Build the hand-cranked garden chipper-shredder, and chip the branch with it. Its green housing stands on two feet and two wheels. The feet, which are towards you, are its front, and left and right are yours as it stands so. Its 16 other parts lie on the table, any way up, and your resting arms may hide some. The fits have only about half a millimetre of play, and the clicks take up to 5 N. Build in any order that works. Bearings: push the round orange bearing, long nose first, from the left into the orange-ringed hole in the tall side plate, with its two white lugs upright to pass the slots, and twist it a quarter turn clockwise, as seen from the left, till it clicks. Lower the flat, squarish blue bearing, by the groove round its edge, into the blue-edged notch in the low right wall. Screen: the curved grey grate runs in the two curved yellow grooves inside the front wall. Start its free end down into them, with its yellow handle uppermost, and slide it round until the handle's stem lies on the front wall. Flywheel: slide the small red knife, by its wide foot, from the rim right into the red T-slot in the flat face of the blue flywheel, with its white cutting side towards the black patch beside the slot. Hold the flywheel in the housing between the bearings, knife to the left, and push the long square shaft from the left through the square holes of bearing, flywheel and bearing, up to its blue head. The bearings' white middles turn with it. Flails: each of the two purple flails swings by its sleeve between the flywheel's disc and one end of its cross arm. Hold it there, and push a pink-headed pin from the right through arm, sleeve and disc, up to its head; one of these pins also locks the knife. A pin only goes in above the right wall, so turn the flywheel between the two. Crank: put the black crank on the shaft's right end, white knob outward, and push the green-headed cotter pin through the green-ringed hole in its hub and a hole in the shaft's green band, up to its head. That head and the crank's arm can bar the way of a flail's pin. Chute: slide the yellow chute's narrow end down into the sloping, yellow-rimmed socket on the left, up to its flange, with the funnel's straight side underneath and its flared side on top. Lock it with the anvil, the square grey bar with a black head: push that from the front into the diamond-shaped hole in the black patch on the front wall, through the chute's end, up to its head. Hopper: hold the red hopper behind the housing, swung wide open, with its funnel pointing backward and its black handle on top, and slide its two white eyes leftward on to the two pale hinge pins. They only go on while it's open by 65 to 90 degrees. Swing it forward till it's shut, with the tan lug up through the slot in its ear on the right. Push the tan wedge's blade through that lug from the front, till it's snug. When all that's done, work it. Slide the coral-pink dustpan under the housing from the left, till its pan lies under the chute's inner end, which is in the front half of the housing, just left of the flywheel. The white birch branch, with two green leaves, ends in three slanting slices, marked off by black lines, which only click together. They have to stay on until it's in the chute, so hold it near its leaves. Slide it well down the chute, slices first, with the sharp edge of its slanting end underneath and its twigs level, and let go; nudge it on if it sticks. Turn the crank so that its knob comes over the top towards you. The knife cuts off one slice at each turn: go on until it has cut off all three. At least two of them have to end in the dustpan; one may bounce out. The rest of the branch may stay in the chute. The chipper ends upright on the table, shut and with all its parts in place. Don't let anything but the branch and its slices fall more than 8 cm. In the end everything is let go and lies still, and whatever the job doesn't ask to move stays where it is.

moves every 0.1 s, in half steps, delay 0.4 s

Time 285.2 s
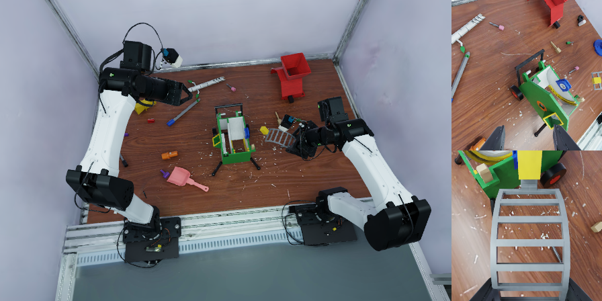C563 R553697358450581531545494589053 L474659383557571541579467448040

R446440565523532512490 L558486521512524479500
R440434565527532514490 L558490519512524479500
R419428569527532516490 L566498522512526477500
R438436559527528516490 L553504517510522483500
